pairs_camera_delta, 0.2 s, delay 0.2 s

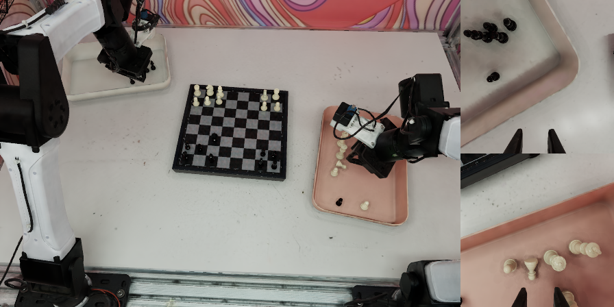R 259 2 758, -35 16 92, 57 -75 34, 21. L -216 -181 850, 8 32 95, 92 34 -19, 19. Camera 708, -1 -53 -85

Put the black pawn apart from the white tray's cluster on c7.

R: position x=-4 y=+5 z=+1 rotation rx=+0.8 ry=-3.3 rz=-1.6 grip=+1 | L: position x=-24 y=-31 z=+26 rotation rx=+4.1 ry=-1.9 rz=-7.1 grip=-1
